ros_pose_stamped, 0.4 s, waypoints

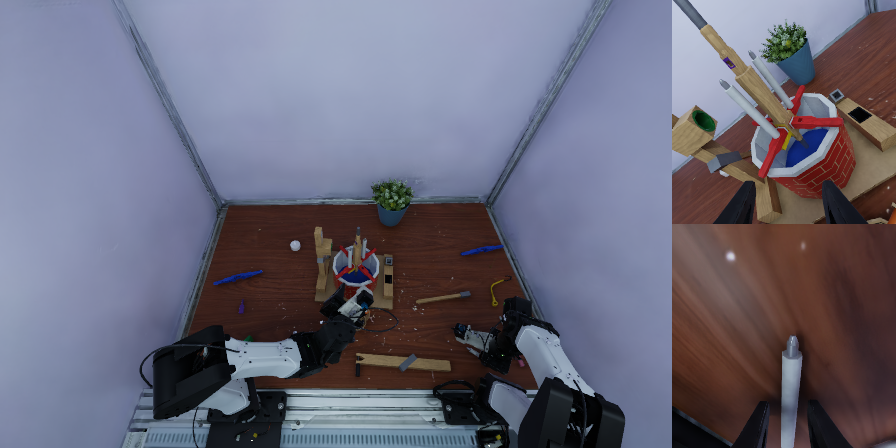R 118 -357 17, 0 -1 -100, 83 -55 1, 30. L 252 34 161, 93 -28 -23, -36 -77 -52, 50. Camera -104 50 895, 64 3 -77, 1 -100 -3
right_pose: {position: {x: 0.1179, y: -0.3569, z: 0.0166}, orientation: {x: 0.881, y: 0.472, z: -0.001, w: 0.006}}
right_gripper: {position: 0.0304}
left_pose: {position: {x: 0.2523, y: 0.0340, z: 0.1612}, orientation: {x: -0.713, y: 0.325, z: -0.616, w: 0.083}}
left_gripper: {position: 0.0496}

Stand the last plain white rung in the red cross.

right_pose: {position: {x: 0.1166, y: -0.3563, z: 0.0129}, orientation: {x: 0.882, y: 0.471, z: -0.003, w: 0.004}}
right_gripper: {position: 0.0316}
left_gripper: {position: 0.0500}
